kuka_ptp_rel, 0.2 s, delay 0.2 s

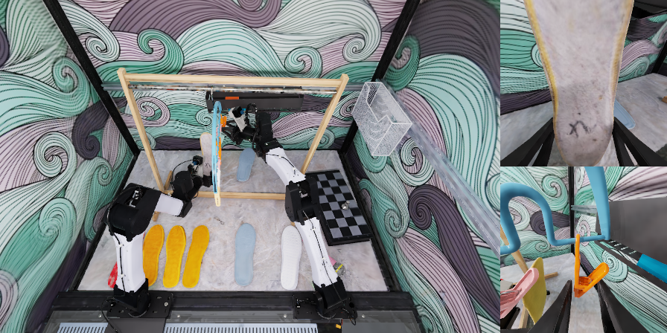R joints 20 146 137 7 -43 -6, 600 47 293, 45 89 -2, 89 -44 7, 33. L joints -18 120 54 61 3 3, 517 128 139, 93 -36 -9, -36 -93 -4, 73. Camera -126 -64 877, 65 1 -76, 1 -100 -1

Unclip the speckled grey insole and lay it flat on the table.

R: PTP_REL {A1 0.06, A2 -0.50, A3 -0.22, A4 0.42, A5 0.07, A6 0.26}
R: GRIP(39.4)
L: PTP_REL {A1 -1.07, A2 -7.55, A3 -5.48, A4 -5.34, A5 -1.91, A6 -0.70}
L: GRIP(68.6)
